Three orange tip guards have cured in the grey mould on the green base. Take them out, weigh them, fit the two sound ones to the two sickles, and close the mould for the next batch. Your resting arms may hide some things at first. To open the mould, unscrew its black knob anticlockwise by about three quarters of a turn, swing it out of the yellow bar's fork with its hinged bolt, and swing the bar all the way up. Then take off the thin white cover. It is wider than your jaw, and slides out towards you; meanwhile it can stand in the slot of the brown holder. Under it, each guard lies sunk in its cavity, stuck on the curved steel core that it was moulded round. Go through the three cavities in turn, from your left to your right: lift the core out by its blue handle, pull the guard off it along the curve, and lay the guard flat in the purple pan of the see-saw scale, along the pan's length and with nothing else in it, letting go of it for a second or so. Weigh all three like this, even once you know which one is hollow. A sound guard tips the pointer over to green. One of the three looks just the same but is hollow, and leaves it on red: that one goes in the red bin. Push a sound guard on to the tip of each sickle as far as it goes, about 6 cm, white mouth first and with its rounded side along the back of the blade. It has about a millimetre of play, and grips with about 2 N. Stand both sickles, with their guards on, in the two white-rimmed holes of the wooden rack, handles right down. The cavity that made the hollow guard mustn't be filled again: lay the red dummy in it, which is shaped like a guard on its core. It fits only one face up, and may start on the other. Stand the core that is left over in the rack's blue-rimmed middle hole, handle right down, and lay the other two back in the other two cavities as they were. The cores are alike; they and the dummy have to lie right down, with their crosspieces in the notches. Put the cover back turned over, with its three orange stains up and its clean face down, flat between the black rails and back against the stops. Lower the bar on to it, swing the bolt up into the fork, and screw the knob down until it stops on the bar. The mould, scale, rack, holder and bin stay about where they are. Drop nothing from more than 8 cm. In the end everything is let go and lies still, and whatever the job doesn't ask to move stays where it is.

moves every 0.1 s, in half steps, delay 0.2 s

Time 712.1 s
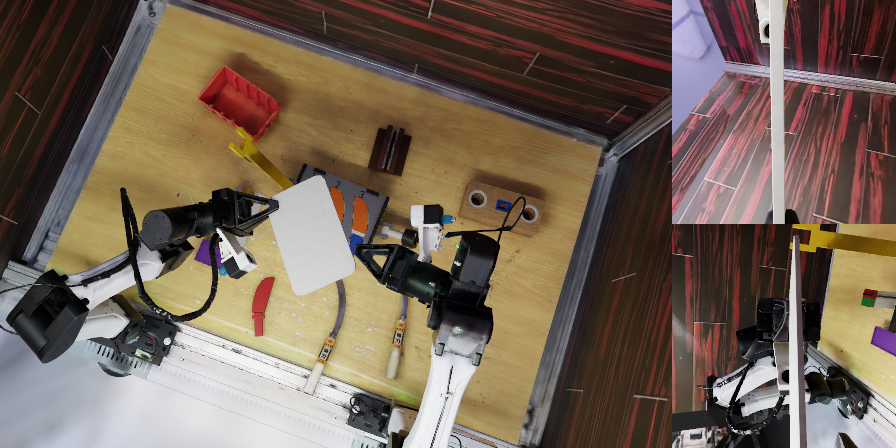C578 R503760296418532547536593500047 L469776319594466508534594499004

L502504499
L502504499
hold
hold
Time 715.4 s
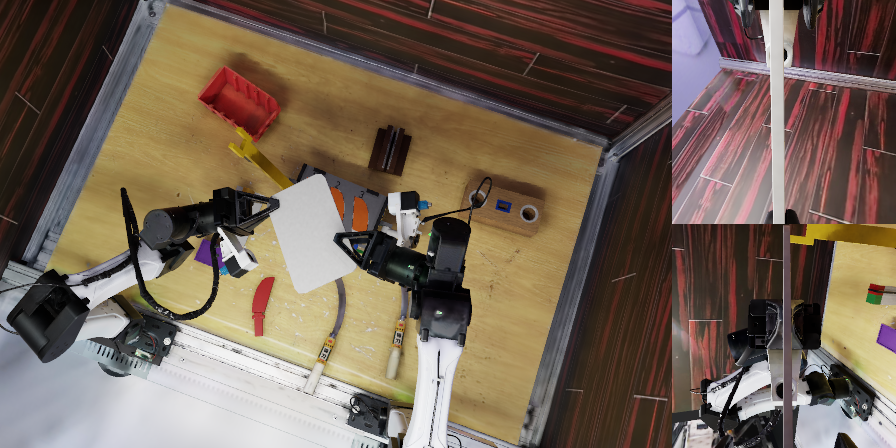C578 R495766302416532543535594498048 L469777320594467509533594498004

R499500498498500501460
R499500498498500501460
R499500498500500500470
R499500498500500500492
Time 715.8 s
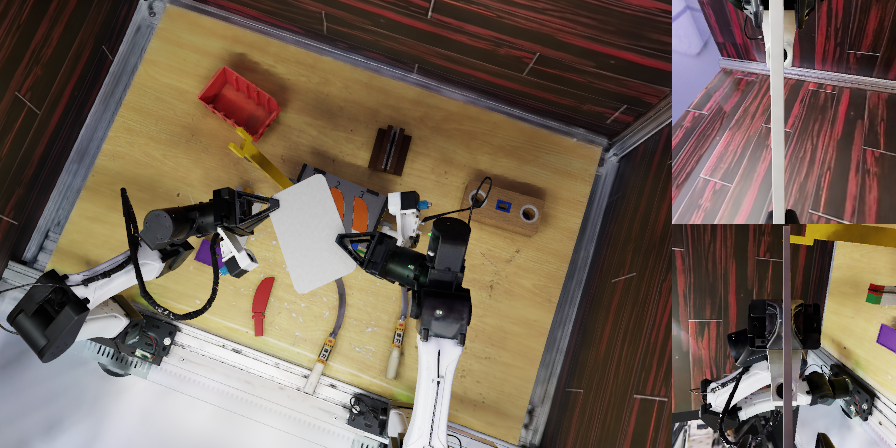C578 R495766302416532543535594498019 L469777320594467509533594498004

hold
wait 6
L500500500501502502528
L500500500501502502528
L502502499499502503520
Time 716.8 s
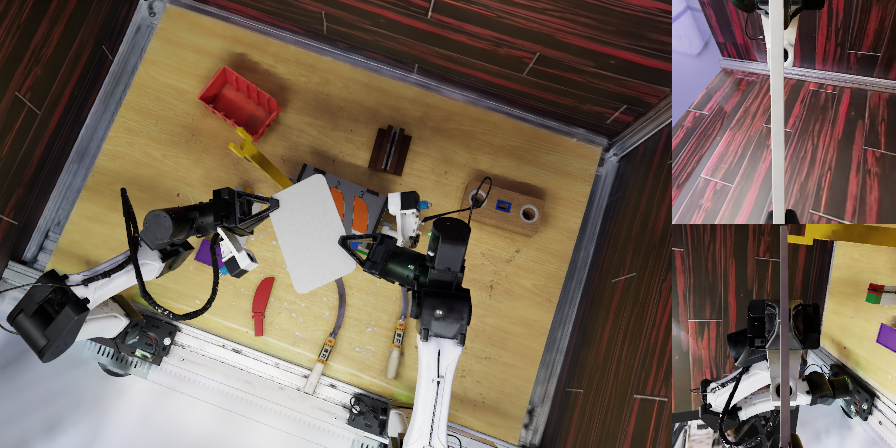C578 R495766302416532543535594498004 L469777320594467509534594498004

R497488499 L504508500
R497486499 L503508501
R497486499 L503508501
R499488498 L485512500
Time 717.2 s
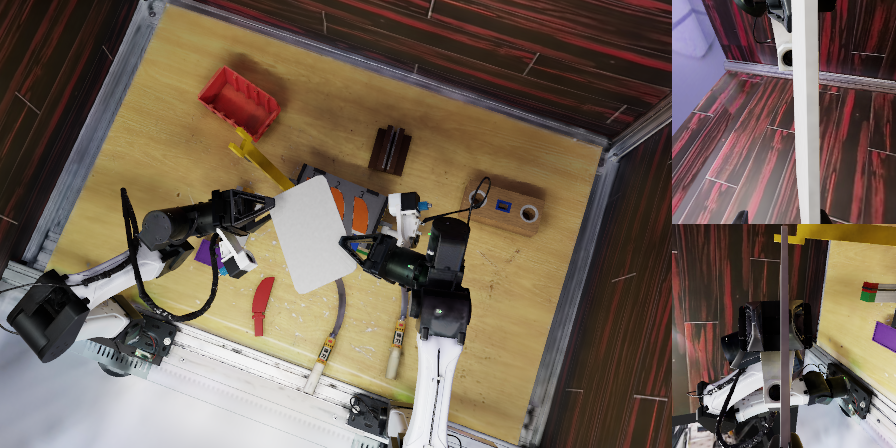C578 R496768302416534543535593496004 L469776319594465508535594499031

R497488499 L469516499
R497488499 L457518498
R499488498 L467518495
R499488498 L473514493
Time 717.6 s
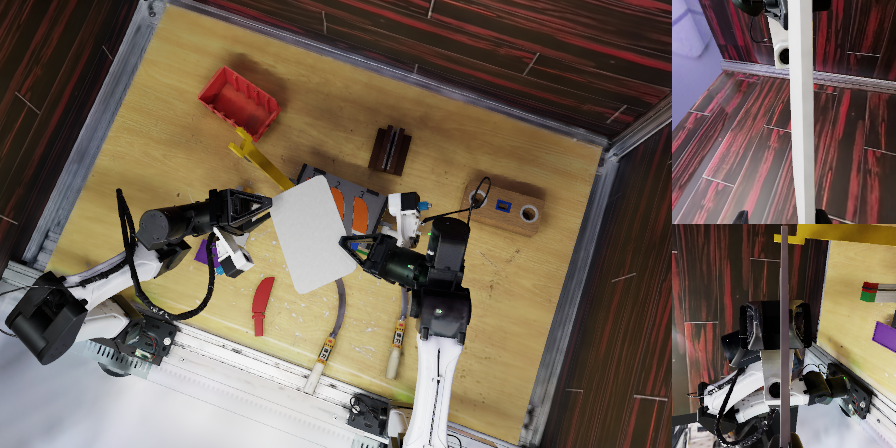C578 R496768302416534543535593496004 L467777320594467508533594498031

R499488498 L475512494
R497492499 L473512493
R499494498 L474510492
L477508493
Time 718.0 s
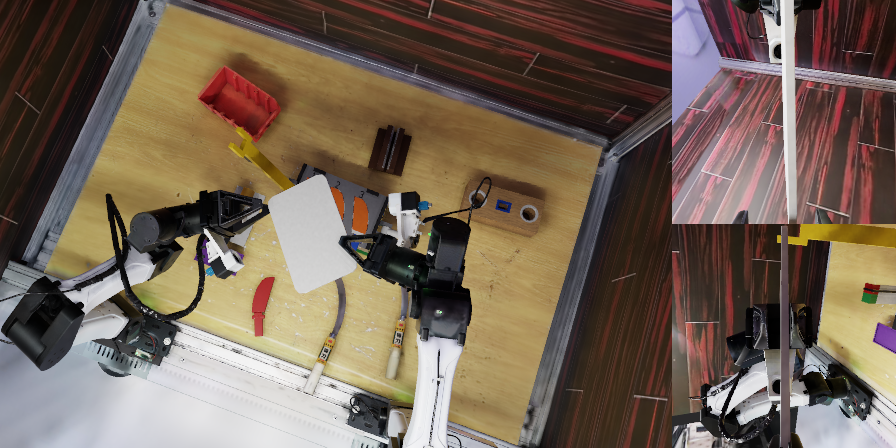C578 R496767302416533543535594497004 L463779320594468508533595497031

L478510495
L478510495
L482510495
L489506494
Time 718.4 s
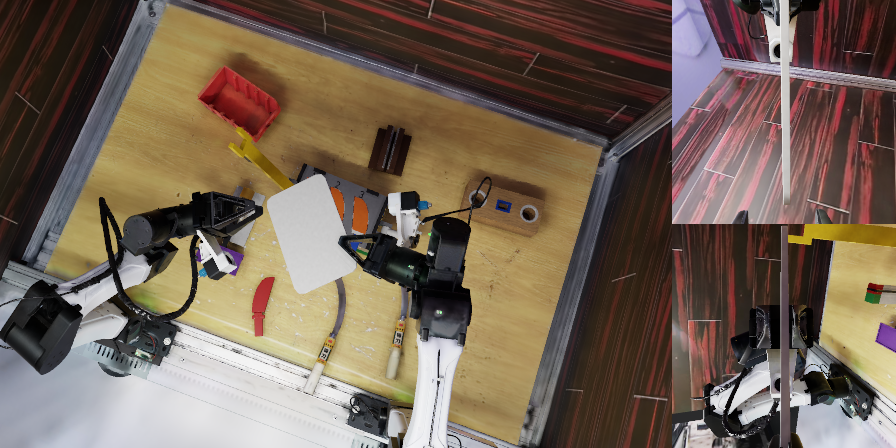C578 R495766302416532543535594498004 L460780319594467508533594498031

L492506497
L495506498
L495506498
L495508498
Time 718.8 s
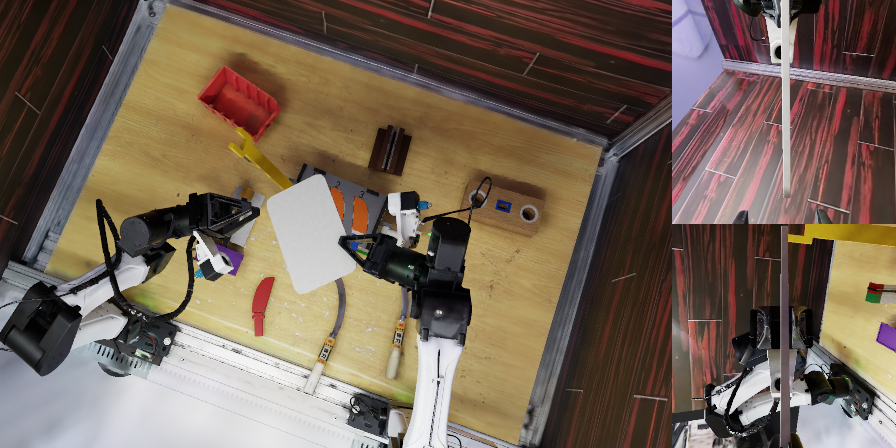C578 R495766302416532543535594498004 L458780319594467507533594498031

L496506500
L496502502
hold
hold
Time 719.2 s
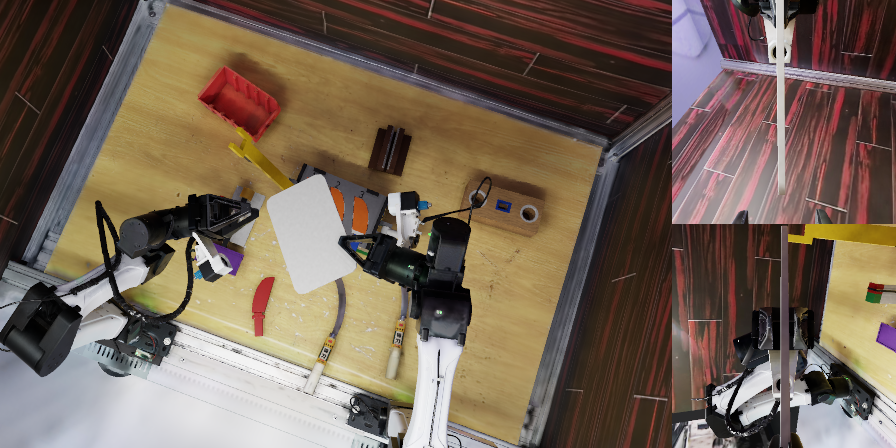C578 R495766302416532543535594498004 L458781318594467507533594497031

hold
hold
R516528539503510479496
R532556575508520459496
R549586612508528441496
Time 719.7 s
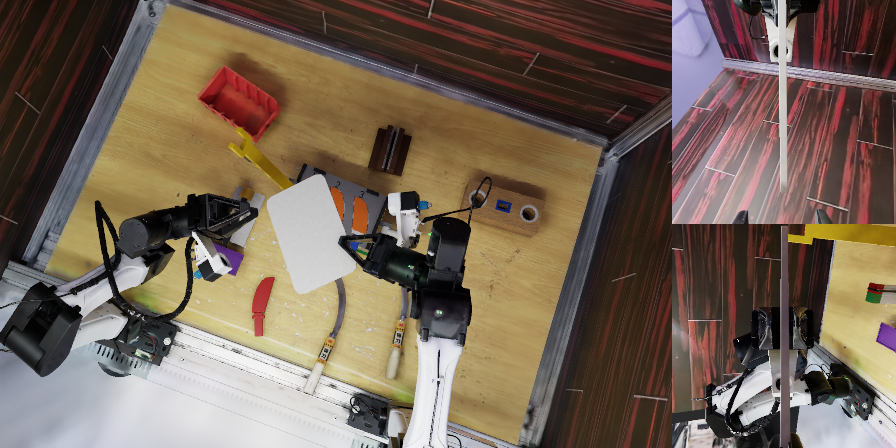C578 R495766302416532543535594498004 L458780318594467508533594497031

R558612632505534429496
R566620639506536422496
R572614639511536418496
R576602639514536415496
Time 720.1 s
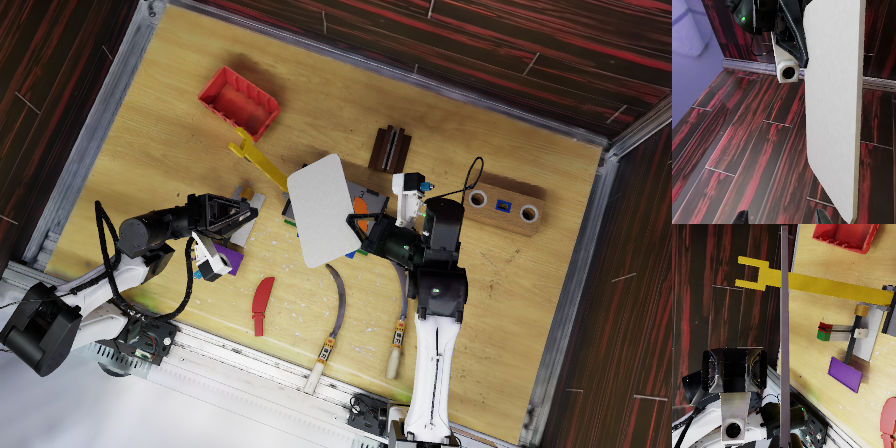C578 R500776315429549551555583497004 L458780318594467508533594497031

R579596640517536413496
R582592641517534411496
R586590641517534411496
R589586642516534409496
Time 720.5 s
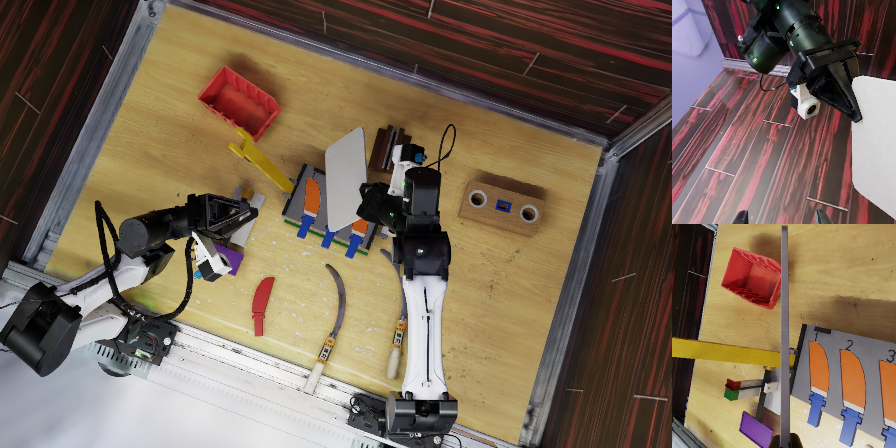C578 R507792333458568560581558490004 L458780318594467508533594497031

R591582641516536409496
R584578622515534418496
R576572604513530428496
R562568568514524448496
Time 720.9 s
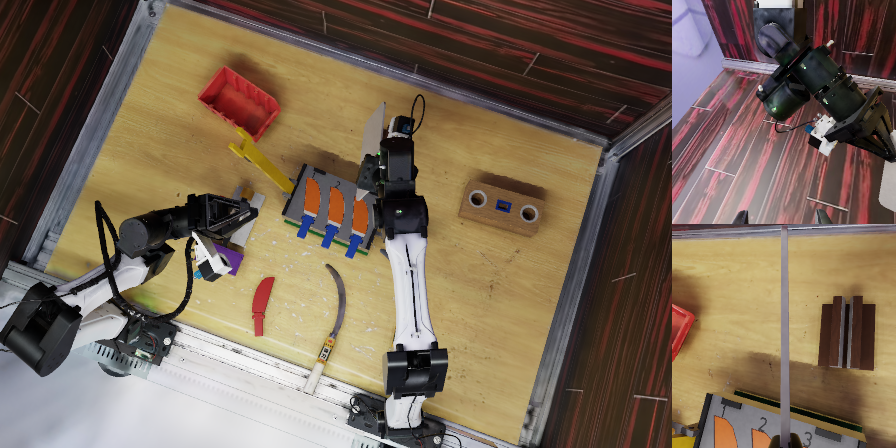C578 R515808352492576564595525483004 L458780318594467508533594497031

R549564546514520463496
R537540527513516474496
R528524518509514481496
R523508516509512485496
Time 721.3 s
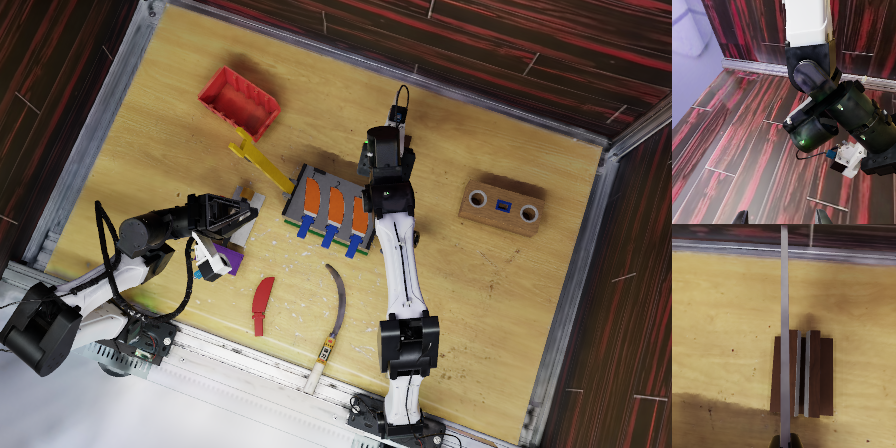C578 R521820361510575565597506478004 L458780318594467508533594497031

R522506514509512485496
R521512508505512487496
R520514506502512486496
R519514502500510487496
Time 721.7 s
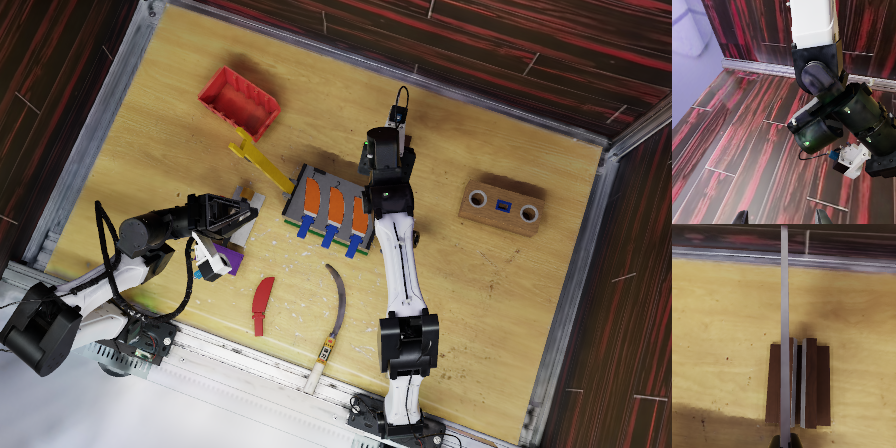C578 R521820362512573568597505478004 L458780318594467508533594497031

R519512502499510489496
R516512501500508491496
R513510499500506496496
R506506499
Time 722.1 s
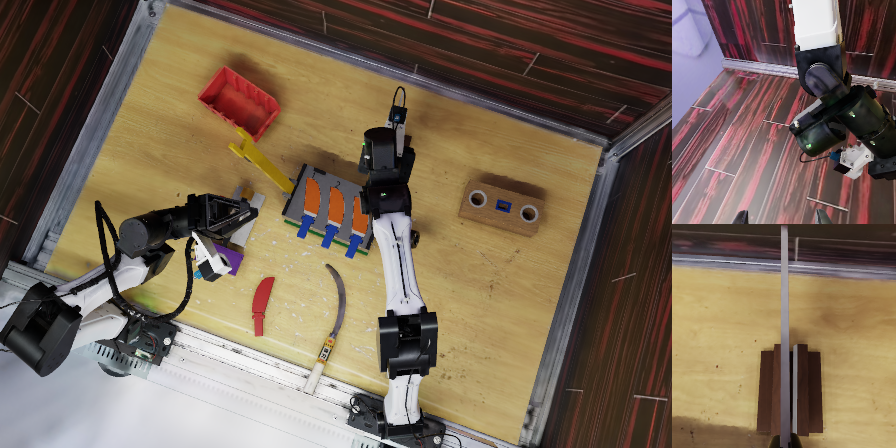C578 R523821363517571568597501475004 L458780318594467508533594497031

hold
R498496501
R498496501
R498496501
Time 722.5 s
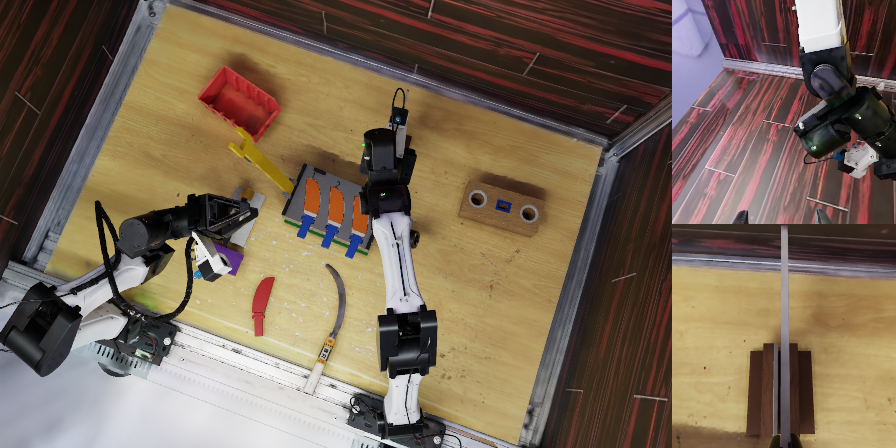C578 R524823363520571568596499473004 L458780318594467508533594497031

R498496501
R498496501
R498496501
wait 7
R498516505
R496534511499500503496
R496546511
R496558506
R498560501
R499554498
R499544498
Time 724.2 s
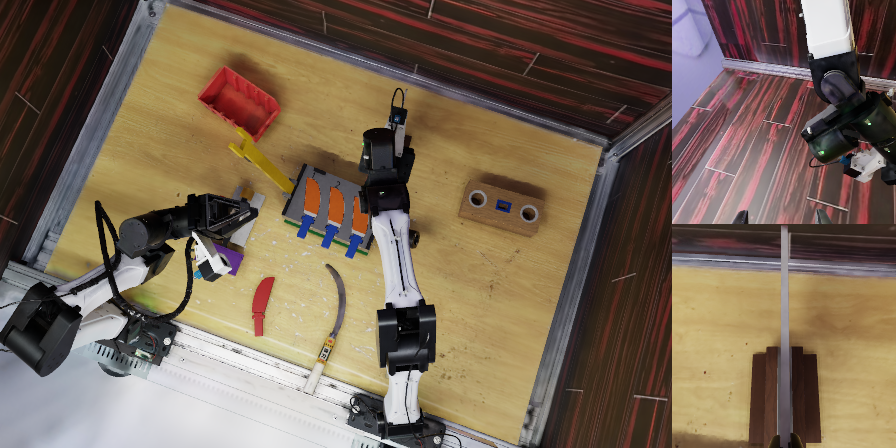C578 R524827365520571568596500473004 L458780318594467508533594497031

R500538500
R499534498
R499536498
R500540496
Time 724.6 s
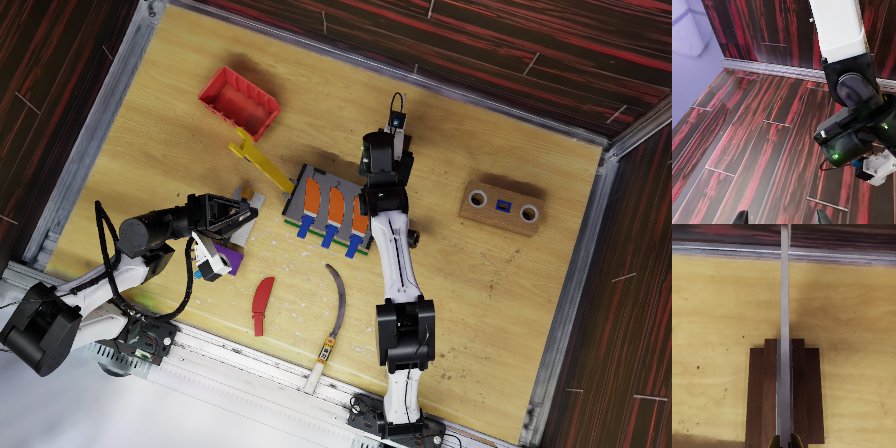C578 R524831365519571568596500473004 L458780318594467508533594497031

R500542496
R500536496
R500530496
R500522496
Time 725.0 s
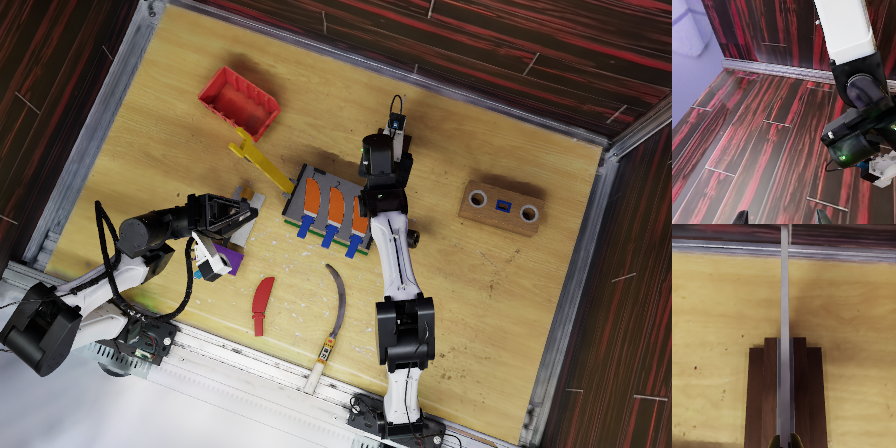C578 R524834365519571568596500473004 L458780318594467508533594497031

R500520496
R499522494
R500522496
R500520496
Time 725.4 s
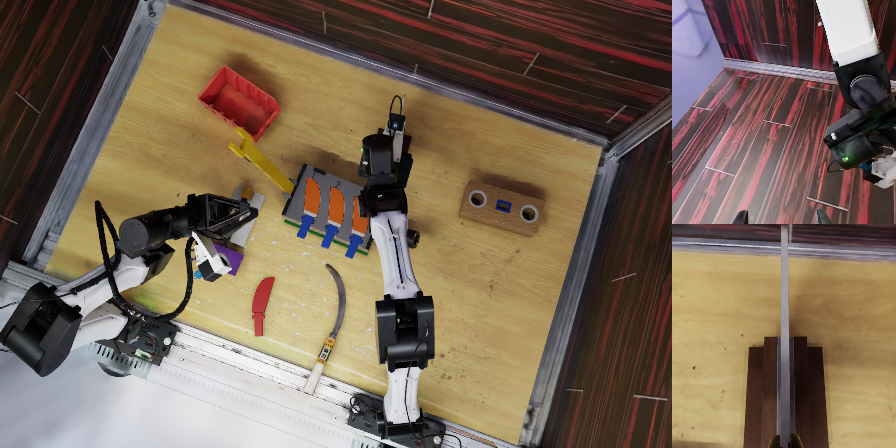C578 R524835365519570568596500473004 L458780318594467508533594497031

R500514496
R501506497
R500504496
R500504496
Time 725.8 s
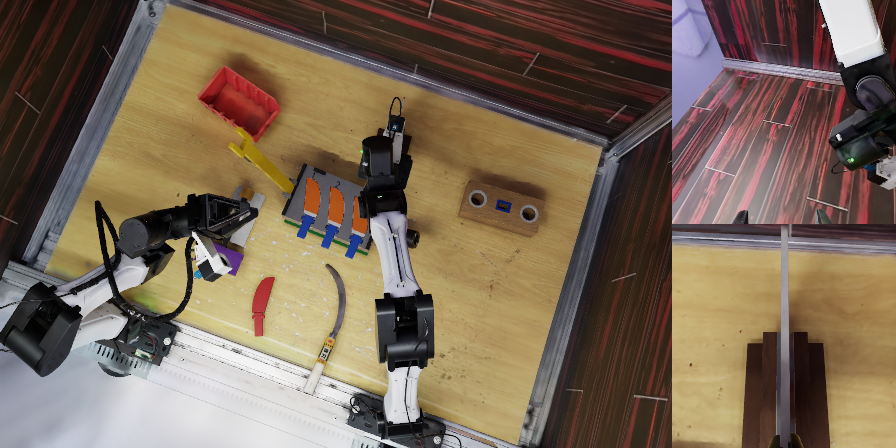C578 R524837365519571568596500473004 L458780318594467508533594497031

R500504496
R500504496
R500504496
R500504496
R500504496
R500504496
R500504496
R500504496
R500504496
R500504496
R500504496
R500504496
R500504496
R500504496
R500504496
R500502496498500501532 L482506524473488504500
R500502496498500501532 L464512547446476507500
R492476473498500501523 L449516567425464508500
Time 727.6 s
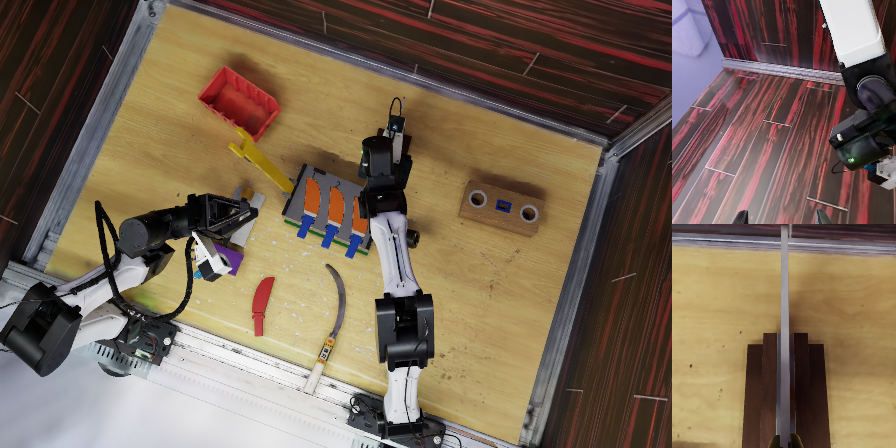C578 R524837365519571568596500473008 L458781319594468508533594496031

R485444452 L447520577413460507500
R463420429 L449538587401456510500
R445398424510502498500 L450546593398454512500
R425406422514506496500 L448540594399452511500
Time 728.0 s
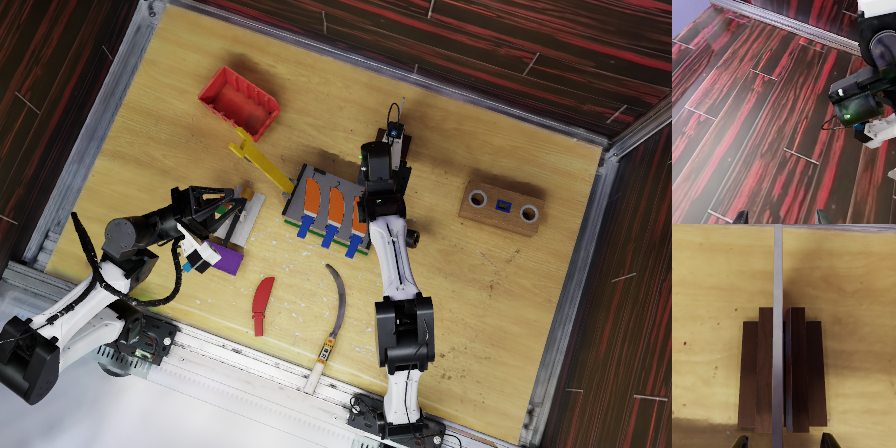C578 R522838359519574565596499473034 L450781326592476531532591473031

R416434417510510493500 L445540591399452511500
R418476412507512492500 L442544590399452511500
R424502411507514492500 L441546586399452511500
R429516412509518491500 L438554581400454513500
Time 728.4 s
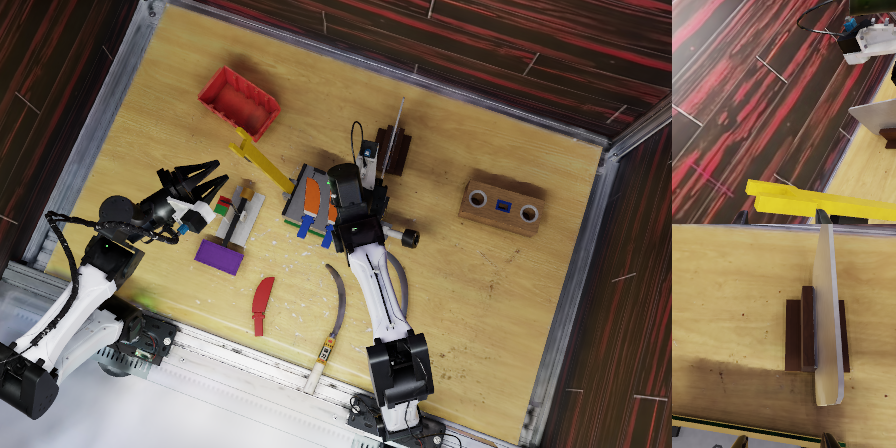C578 R507825346517570569597500475034 L442784340582502557538572443031

R429512420513520494500 L435558574400454513500
R425506427516522497500 L453546541429468508500
R426504428517522499500 L472532511456482505500
R426504428517526499500 L491518489478494501500
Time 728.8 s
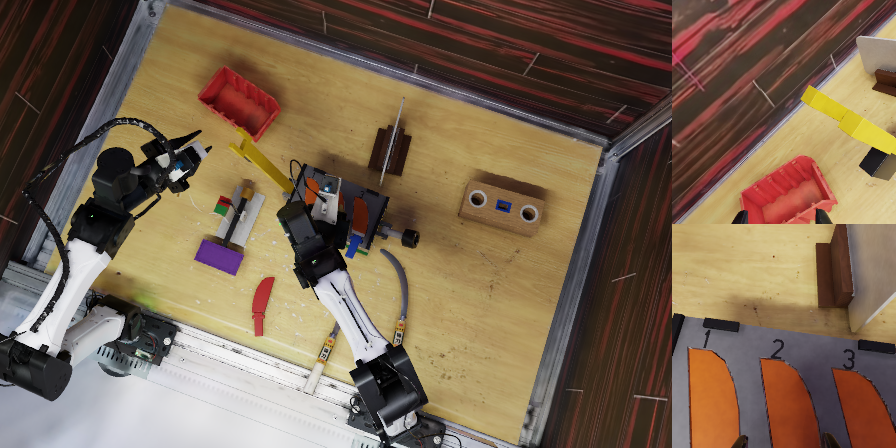C578 R490832331521570568597496474034 L433789355565536567552543426031

R424512429516528497500 L498496492493498499500
R458514456512526497500 L500482500
R491506484509522496500 L502476504507500497500
R518492505509518496500 L504474505507502497500
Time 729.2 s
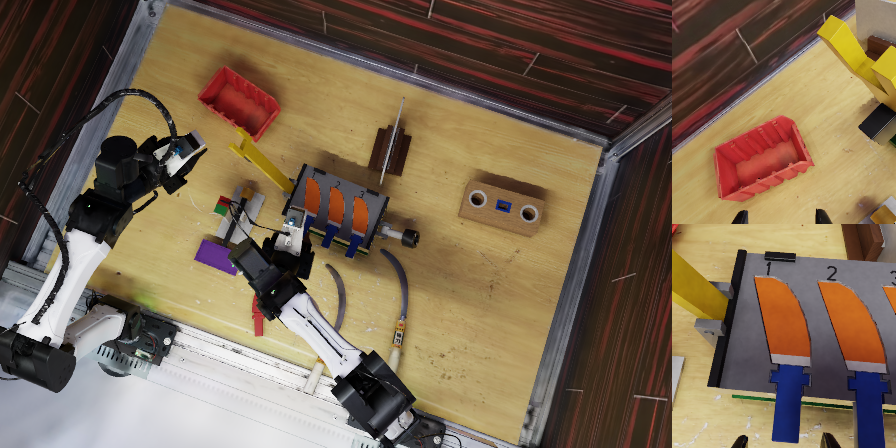C578 R473834318523567571595499470034 L430796355560549563555532423031

R522482514509514496500 L503478503507502497500
R518484516506510495500 L503482503505502498500
R516484515506508495500 L503492501
R510488513505506496500 L503492501
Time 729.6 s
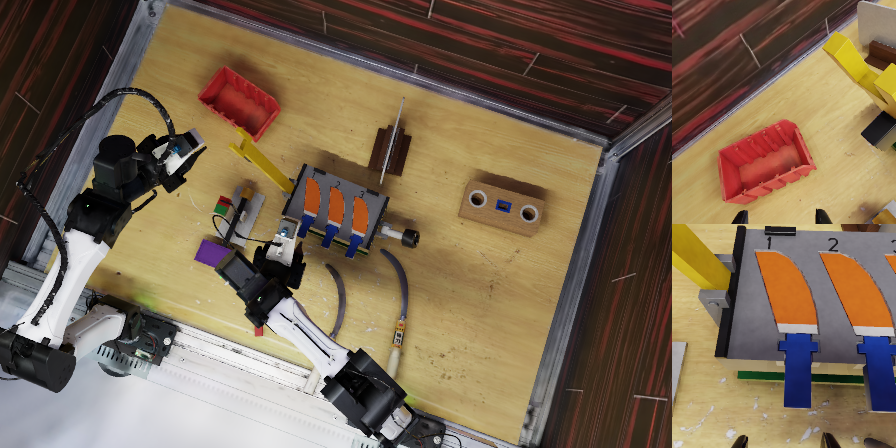C578 R472836315527566570594500465034 L430794355561548564555533423031

R506496508 L503494501
R503502503 L503494501
R503504501
hold
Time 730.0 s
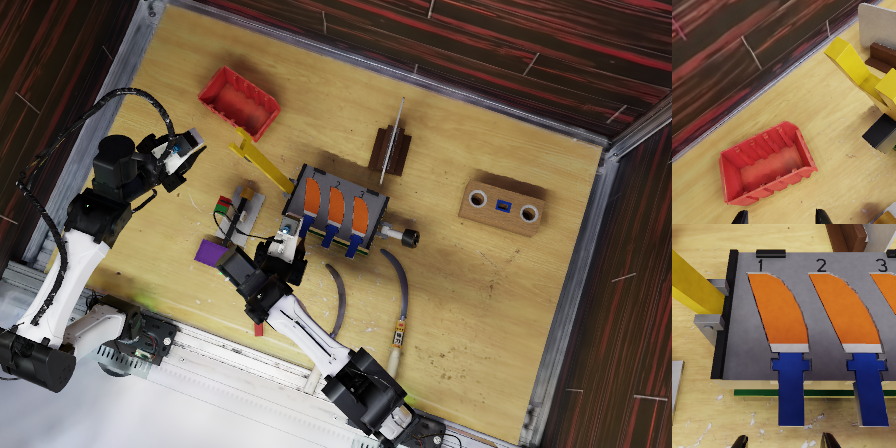C578 R473834317530564571592500462034 L430793355561547564555533423031

hold
hold
hold
R502522505
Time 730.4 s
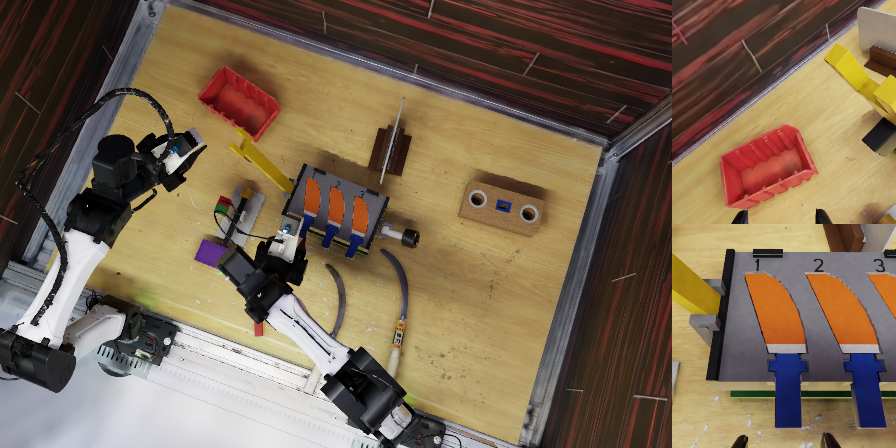C578 R474834317531564571592499461034 L430792355562546564555533423031

R505540511
R505544511
R507548510
R504542509
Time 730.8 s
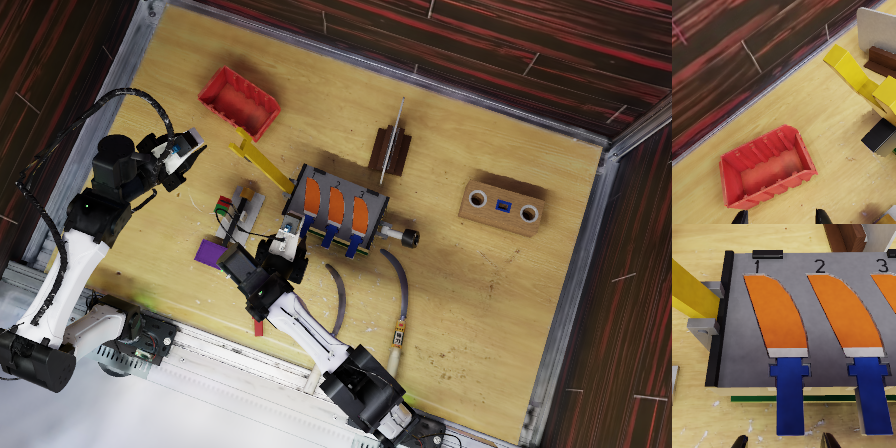C578 R474836318531563571592499460034 L431792355562546564555533423031

R502538510
R502536508
R501532506
R501528506
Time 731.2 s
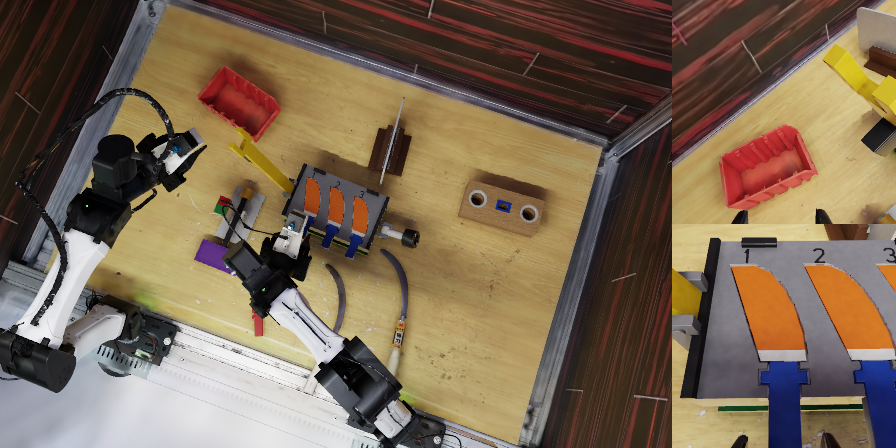C578 R476841320532563571592499460034 L431792355562546564555533423031

R501526506
R501528506
R500528504
R500526500495496502500
